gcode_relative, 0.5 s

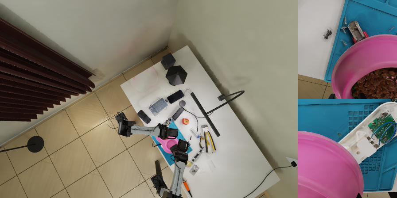R 253 -85 105, -2 -2 -100, 2 -100 2, 18. L 242 106 127, 0 -2 -100, 33 -95 2, 26. Camera 207 216 1360, 7 12 -99, 85 -52 -1

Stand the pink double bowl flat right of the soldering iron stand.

T1 G91 G1 X3.5 Y-33.4 Z-0.6 A0.1 B-0.2 C-5.6 S11.0
T2 G91 G1 X8.8 Y48.4 Z31.3 A0.1 B-0.1 C9.8 S26.1
